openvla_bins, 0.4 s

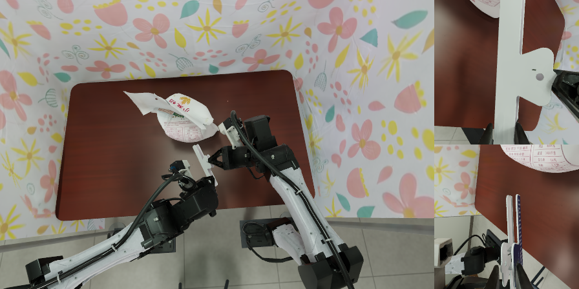R -12 47 701, -80 13 59, 59 0 80, 14. L -25 114 710, 35 -36 86, 70 -51 -50, 18. Camera 909, -1 -30 -95

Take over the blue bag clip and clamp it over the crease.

128 128 127 128 128 128 30 128 127 128 129 129 128 0
